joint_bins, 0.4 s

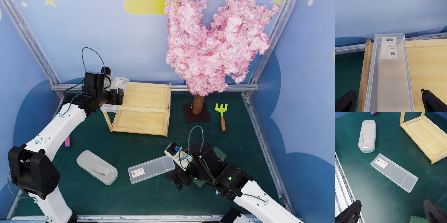R joints 43 51 48 -40 -9 -9, 182 -94 203, 42 62 -67, 83 -56 0, 91. L joints -16 104 98 -32 -6 -4, 507 179 259, 79 -12 -60, -15 -99 0, 92. Camera -112 -62 890, 63 -1 -78, -1 -100 1

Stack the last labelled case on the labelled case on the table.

128 128 128 128 128 128 255 128 132 128 129 128 128 255
